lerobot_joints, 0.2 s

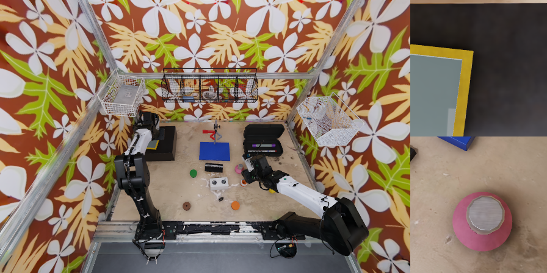R joints 28 70 36 -18 3 2, 280 -162 80, 55 24 -80, 43 -90 3, 46. L joints 6 110 92 -38 3 4, 493 353 142, 55 2 -83, 3 -100 -1, 0. Camera -125 60 896, 63 1 -78, 0 -100 -1
{"right_j1.pos": 28.3, "right_j2.pos": 70.1, "right_j3.pos": 36.0, "right_j4.pos": -18.1, "right_j5.pos": 3.3, "right_j6.pos": 1.7, "right_grip.pos": 50, "left_j1.pos": 6.2, "left_j2.pos": 109.5, "left_j3.pos": 91.8, "left_j4.pos": -38.3, "left_j5.pos": 2.8, "left_j6.pos": 3.8, "left_grip.pos": 0}

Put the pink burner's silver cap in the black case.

{"right_j1.pos": 26.4, "right_j2.pos": 67.9, "right_j3.pos": 35.2, "right_j4.pos": -13.6, "right_j5.pos": 1.0, "right_j6.pos": 0.4, "right_grip.pos": 50, "left_j1.pos": 6.0, "left_j2.pos": 109.9, "left_j3.pos": 91.9, "left_j4.pos": -38.4, "left_j5.pos": 2.4, "left_j6.pos": 3.8, "left_grip.pos": 0}
